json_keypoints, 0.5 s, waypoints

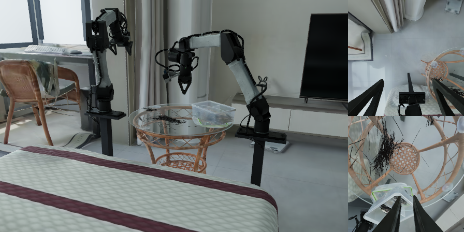R 139 7 135, 3 6 -100, 95 32 5, 23. L 273 446 300, 44 -1 -90, 1 -100 1, 94. Camera -1223 -476 447, 89 35 -29, 37 -93 1
{"right": {"points": [135.4, 0.4, 254.6, 118.9, 0.3, 133.8, 159.4, 13.9, 135.9]}, "left": {"points": [220.4, 446.5, 407.6, 273.7, 388.6, 300.6, 272.5, 502.6, 299.0]}}

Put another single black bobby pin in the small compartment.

{"right": {"points": [123.1, 29.2, 166.5, 102.5, 34.4, 46.4, 144.2, 21.0, 46.7]}, "left": {"points": [220.2, 446.4, 407.8, 273.6, 388.5, 300.8, 272.4, 502.5, 299.2]}}
